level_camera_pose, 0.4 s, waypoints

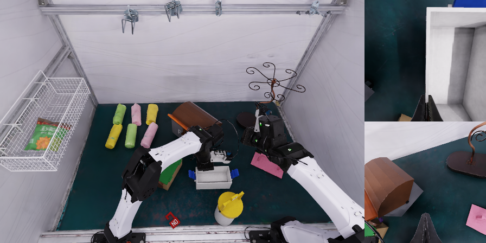R 263 629 484, -15 58 80, 95 31 -5, 0. L 109 790 409, 22 98 0, 2 -1 -100, 3. Camera 875, 0 76 65, 100 0 0
R566657371485558580595531495000 L527697352522598500502499400003

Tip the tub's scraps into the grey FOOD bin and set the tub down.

L527697352520598499502499400000
